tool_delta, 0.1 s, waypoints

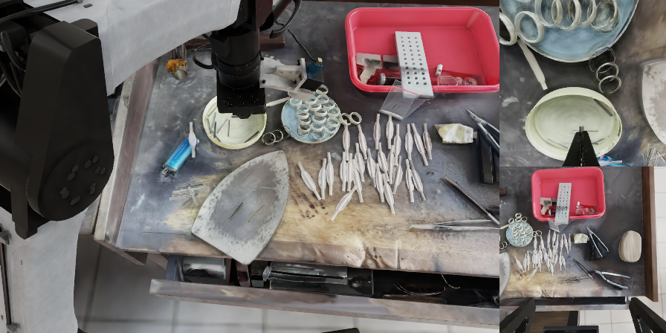R 312 253 194, 4 89 46, 100 0 -9, 95. L -28 509 329, 0 100 -1, 4 -1 -100, 3. Camera 551, -3 91 42, 100 4 0

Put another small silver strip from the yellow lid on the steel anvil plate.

R500500500500500500500 L502503484502502500497
